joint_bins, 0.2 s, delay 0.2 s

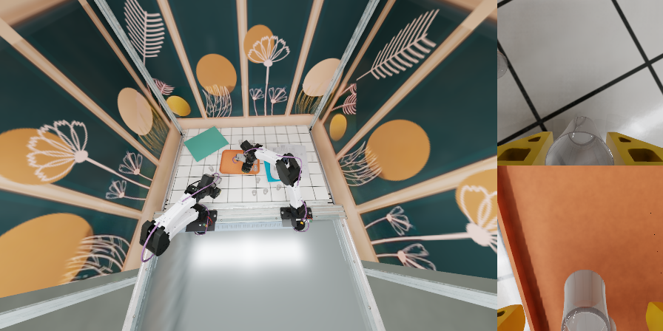R joints 42 120 92 -47 -12 -33, 335 11 54, 8 32 -94, 96 -27 -1, 70. L joints -28 44 22 -41 1 1, 163 216 46, 38 -22 -90, -49 -87 0, 31. Camera -167 -11 946, 49 0 -87, -3 -100 -2

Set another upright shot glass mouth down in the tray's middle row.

121 116 118 138 106 137 192 158 118 140 116 163 142 48
